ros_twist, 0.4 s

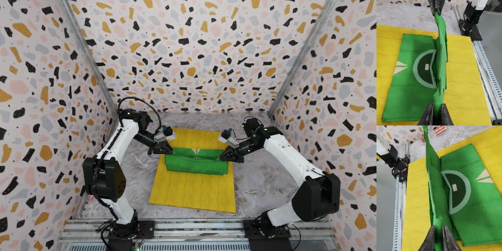R 251 -105 218, -7 79 -61, 90 -22 -39, 11. L 273 132 239, -18 -79 -59, -98 9 17, 11. Camera -124 60 878, 65 -2 -76, -1 -100 1

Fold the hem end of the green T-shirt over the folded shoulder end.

right_twist: {linear: {x: 0.159, y: -0.018, z: -0.095}, angular: {x: 0.08, y: 0.61, z: -0.02}}
right_gripper: {position: 0.000}
left_twist: {linear: {x: 0.152, y: -0.020, z: -0.096}, angular: {x: 0.06, y: 0.44, z: 0.22}}
left_gripper: {position: 0.000}
